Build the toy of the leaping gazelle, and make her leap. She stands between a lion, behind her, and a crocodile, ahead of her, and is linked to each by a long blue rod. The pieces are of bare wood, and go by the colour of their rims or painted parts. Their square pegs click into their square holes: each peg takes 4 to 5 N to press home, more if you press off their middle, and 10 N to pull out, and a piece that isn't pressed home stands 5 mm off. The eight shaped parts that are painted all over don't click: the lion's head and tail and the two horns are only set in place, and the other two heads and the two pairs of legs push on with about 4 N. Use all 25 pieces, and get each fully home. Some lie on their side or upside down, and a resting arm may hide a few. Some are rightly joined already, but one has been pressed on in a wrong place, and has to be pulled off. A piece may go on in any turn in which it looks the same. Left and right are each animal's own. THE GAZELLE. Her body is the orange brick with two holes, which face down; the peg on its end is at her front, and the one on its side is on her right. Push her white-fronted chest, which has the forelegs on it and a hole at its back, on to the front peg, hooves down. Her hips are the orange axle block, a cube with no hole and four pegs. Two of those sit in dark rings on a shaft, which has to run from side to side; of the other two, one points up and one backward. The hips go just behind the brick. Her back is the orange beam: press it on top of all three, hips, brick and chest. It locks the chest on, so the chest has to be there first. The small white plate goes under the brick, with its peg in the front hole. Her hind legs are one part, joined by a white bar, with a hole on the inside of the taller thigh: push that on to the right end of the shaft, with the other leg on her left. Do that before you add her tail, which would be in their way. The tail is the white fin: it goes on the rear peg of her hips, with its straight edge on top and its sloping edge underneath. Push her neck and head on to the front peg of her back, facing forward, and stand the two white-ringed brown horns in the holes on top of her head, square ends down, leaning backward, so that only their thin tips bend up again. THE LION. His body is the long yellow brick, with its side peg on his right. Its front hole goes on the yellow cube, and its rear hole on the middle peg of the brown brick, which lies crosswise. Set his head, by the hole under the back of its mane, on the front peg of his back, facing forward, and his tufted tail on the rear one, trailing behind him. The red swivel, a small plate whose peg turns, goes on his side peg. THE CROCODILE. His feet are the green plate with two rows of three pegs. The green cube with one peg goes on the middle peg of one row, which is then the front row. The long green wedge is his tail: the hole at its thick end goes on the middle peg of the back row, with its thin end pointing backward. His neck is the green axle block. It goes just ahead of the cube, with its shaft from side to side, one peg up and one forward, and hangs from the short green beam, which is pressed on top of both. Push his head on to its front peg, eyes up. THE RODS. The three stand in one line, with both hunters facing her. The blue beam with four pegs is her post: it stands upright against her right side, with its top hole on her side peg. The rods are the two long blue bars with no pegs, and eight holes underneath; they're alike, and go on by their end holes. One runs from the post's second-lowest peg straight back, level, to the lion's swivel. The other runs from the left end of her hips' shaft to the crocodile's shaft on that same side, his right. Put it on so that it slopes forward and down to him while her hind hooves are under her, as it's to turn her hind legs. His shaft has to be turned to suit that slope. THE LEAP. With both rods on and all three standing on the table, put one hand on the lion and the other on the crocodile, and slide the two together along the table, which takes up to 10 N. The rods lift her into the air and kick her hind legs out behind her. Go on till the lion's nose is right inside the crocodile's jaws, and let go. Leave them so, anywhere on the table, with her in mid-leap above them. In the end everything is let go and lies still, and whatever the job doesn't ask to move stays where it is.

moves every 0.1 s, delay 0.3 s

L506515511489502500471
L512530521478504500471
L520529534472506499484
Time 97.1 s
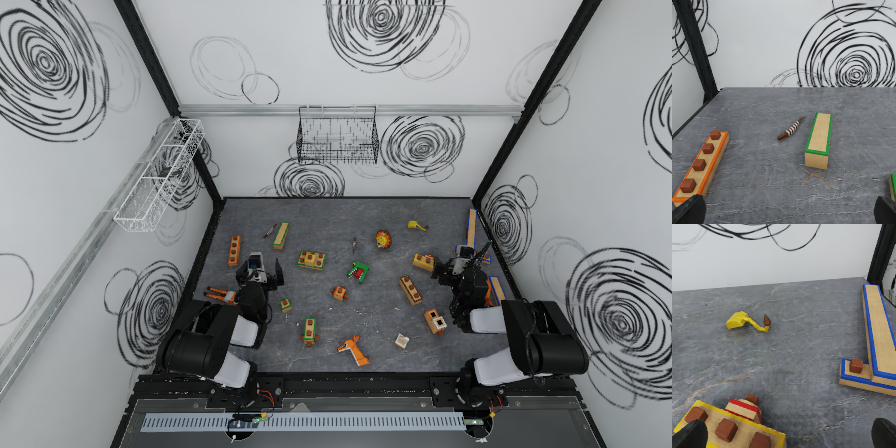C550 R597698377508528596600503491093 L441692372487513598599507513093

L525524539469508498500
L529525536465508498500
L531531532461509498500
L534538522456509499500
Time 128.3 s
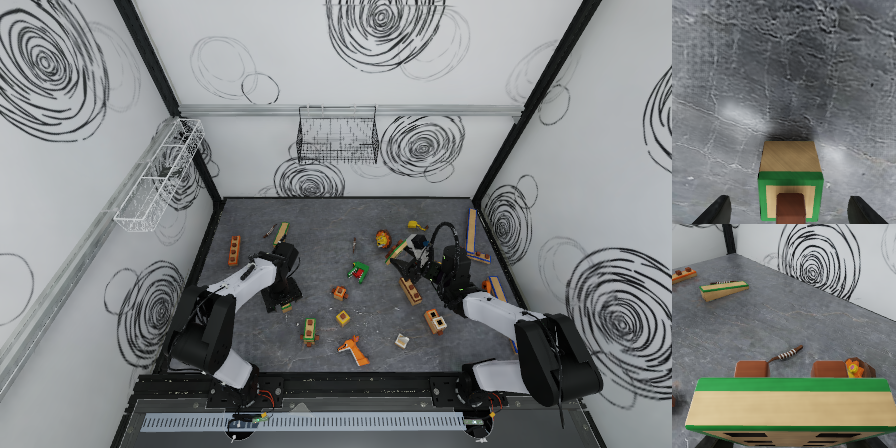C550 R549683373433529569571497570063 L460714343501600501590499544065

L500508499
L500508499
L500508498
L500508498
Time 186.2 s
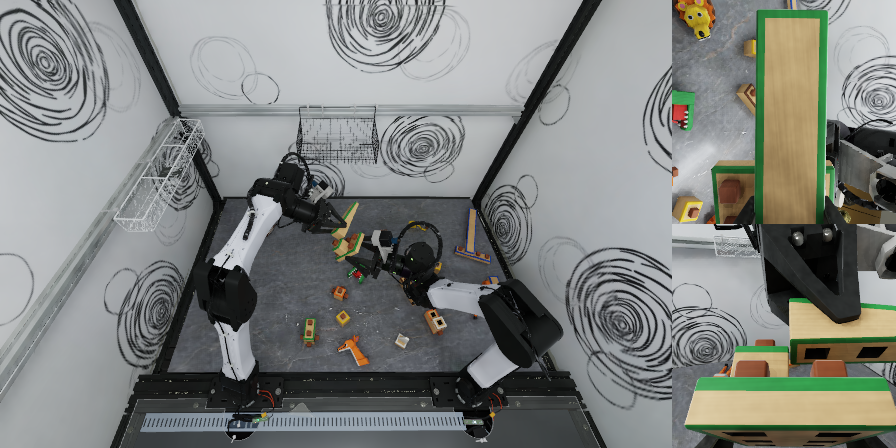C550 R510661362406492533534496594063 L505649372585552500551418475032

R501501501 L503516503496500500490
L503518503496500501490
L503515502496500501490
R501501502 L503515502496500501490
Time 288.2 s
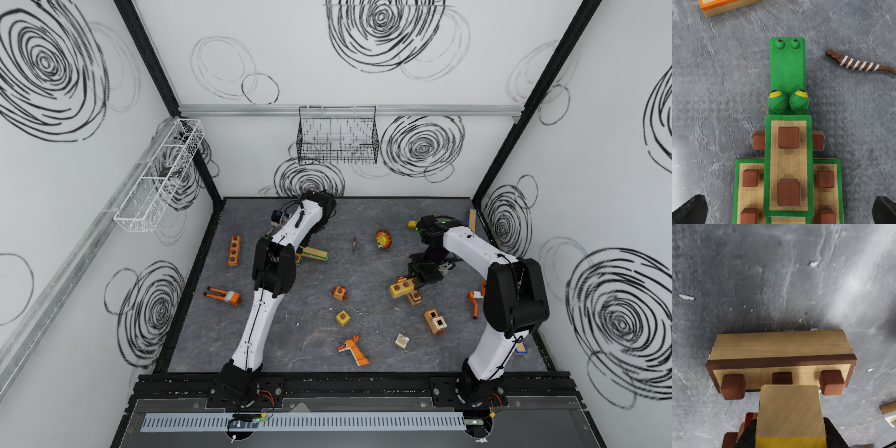C550 R564705357479597489535497406031 L460701398442580513522500598091

R498494501502500502490
R498494501502500502490
R498494501503500502490
R498494501502500502490
R498494501502500502490
R498494501503500502490
R498494501503500502490
R498494501502500502490
R500495499502500503490
R502496496502500503490
R503497495502499503490
R501496496502499503490
R500495500503500503490
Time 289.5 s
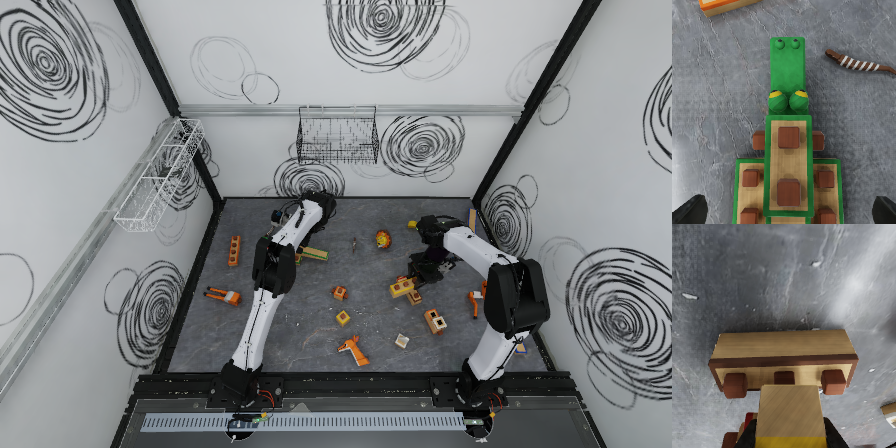C550 R564705357479597489535497406031 L460701398442580513522500598091

R499496504503500503490
R498497507503500504490
R498497510503500504490
R498497509503501504490
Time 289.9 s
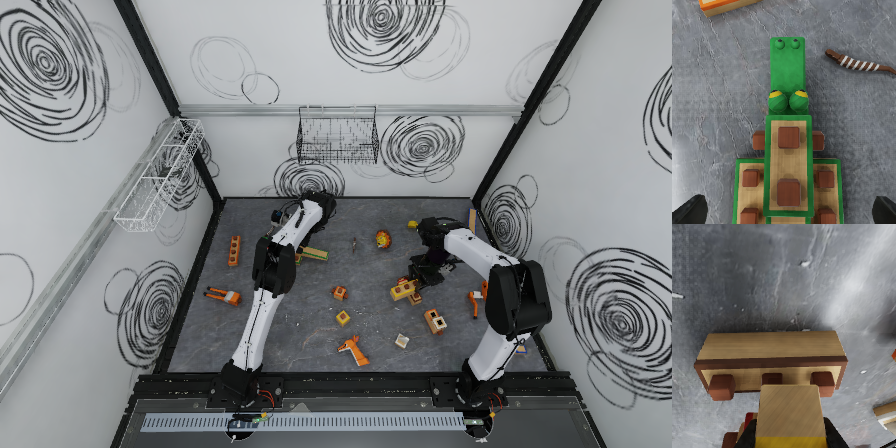C550 R565705355479597488536497407031 L460701398442580513522500598091

R498497509502501504490
R497497508502501504490
R497497507502501504490
R498498507502501503490
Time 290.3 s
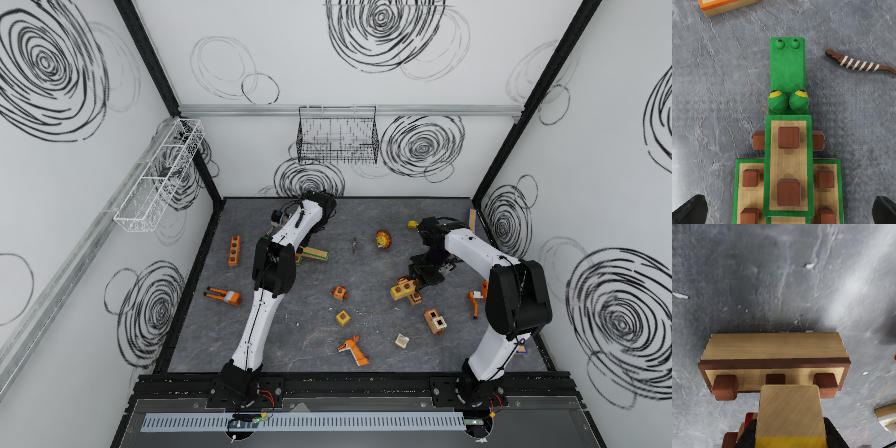C550 R565705356478597489537498407031 L460701398442580513522500598091

R498498506502501503490
R498498506502501503490
R498498506502501503490
R498498506501501503490
R498498506501501503490
R499498505
R498499505
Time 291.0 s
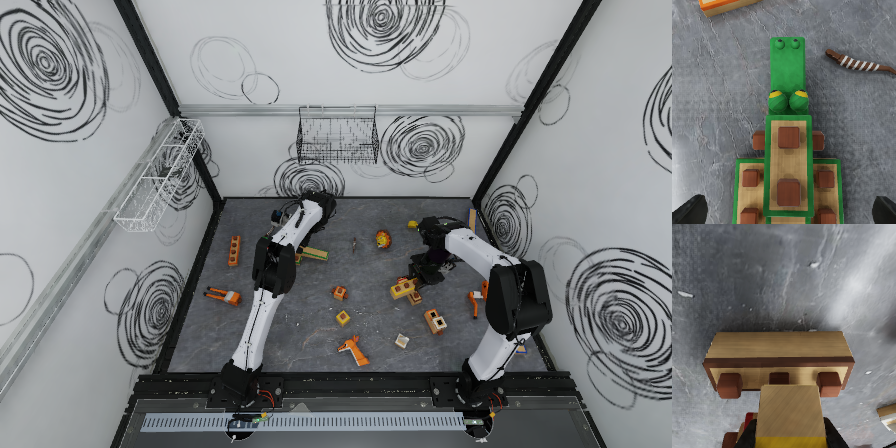C550 R565705356477597490537499407031 L460701398442580513522500598091

R498499504
R498499504
R499499504
R499499504
R499499504
R499499504
R498499504
R498499504
R498500503
R499500503
